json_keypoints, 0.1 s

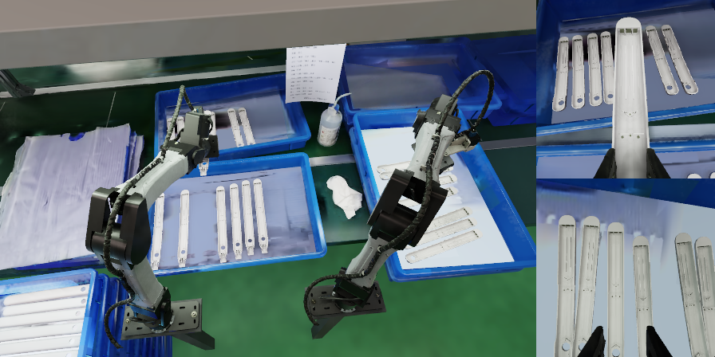R 288 -540 211, 4 -49 -87, -99 -11 1, 34. L 473 113 184, 73 -1 -69, -3 -100 -1, 25. Camera -170 -40 939, 54 -4 -84, -10 -100 -2
{"right": {"points": [282.7, -481.5, 315.3, 314.9, -536.7, 210.2, 261.1, -542.8, 210.9]}, "left": {"points": [385.5, 114.1, 266.1, 472.3, 90.1, 183.6, 473.6, 135.2, 184.2]}}

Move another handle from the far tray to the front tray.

{"right": {"points": [282.7, -481.6, 315.4, 315.1, -536.7, 210.2, 260.8, -542.9, 210.9]}, "left": {"points": [357.3, 115.2, 249.8, 446.1, 99.9, 168.8, 445.9, 133.5, 169.2]}}
